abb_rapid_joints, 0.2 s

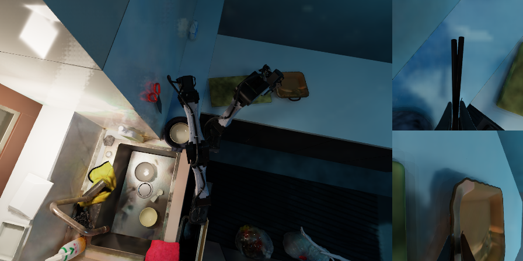R joints -128 114 57 19 4 -66, -315 -589 31, -52 -59 -62, -65 -19 73, 9. L joints -70 137 135 -64 -1 -20, 194 -326 125, 16 -38 -91, -77 -63 12, 8. Camera 55 106 1088, 6 -26 -96, -98 -21 0
T_ROB_R: MoveAbsJ [-128.1,114.0,56.6,18.9,3.6,-66.3], vmax, fine, tool0;
T_ROB_R: g_MoveTo 9.0;
T_ROB_L: MoveAbsJ [-70.3,137.0,135.3,-64.4,-0.7,-20.4], vmax, fine, tool0;
T_ROB_L: g_MoveTo 8.1;

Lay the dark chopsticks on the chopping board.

T_ROB_R: MoveAbsJ [-128.5,115.9,55.3,23.2,-0.1,-67.3], vmax, fine, tool0;
T_ROB_R: g_MoveTo 0.0;
T_ROB_L: MoveAbsJ [-70.8,144.8,140.3,-61.4,1.5,-16.4], vmax, fine, tool0;
T_ROB_L: g_MoveTo 0.0;
